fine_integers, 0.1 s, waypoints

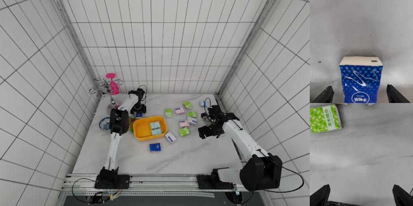R 248 -285 141, 16 0 -99, 24 -97 4, 93. L 488 187 30, 6 1 -100, 9 -100 -1, 79. Camera -120 48 890, 65 1 -76, 0 -100 -1
24802,-28514,14145,30879,3860,2462,9340,48837,18717,3018,-31273,-1389,-1018,7889

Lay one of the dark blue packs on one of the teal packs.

24792,-28537,14146,30827,3788,2398,9340,49159,18729,1165,-31332,-1244,-1135,7921
